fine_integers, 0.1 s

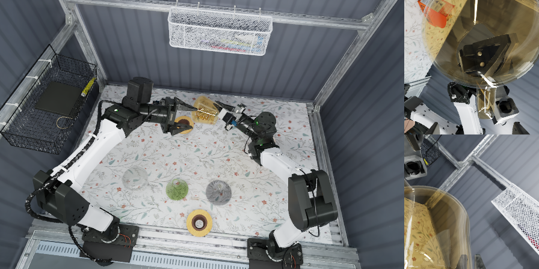R 412 -44 321, 50 85 16, 57 -46 68, 7. L 327 40 341, 23 -91 -35, 53 -18 83, 61. Camera -124 -23 956, 54 3 -84, 10 -100 3
41156,-4376,32065,-11833,-14907,-22189,674,32674,4009,34135,17986,6938,-1684,6119

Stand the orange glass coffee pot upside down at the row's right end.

41166,-4391,32064,-11847,-14902,-22193,0,33811,1587,34041,17837,7454,-1776,6246
